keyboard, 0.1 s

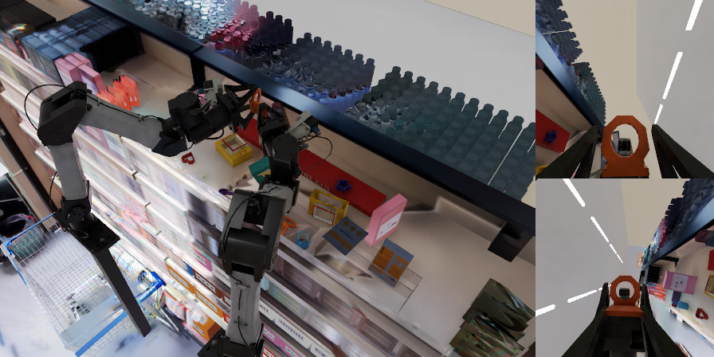R -10 694 822, -32 -20 93, 6 97 23, 43. L -36 684 870, 81 -16 56, -5 -98 -20, 69. Camera 1023, 0 75 66, 100 0 0

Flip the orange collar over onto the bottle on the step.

R> x43
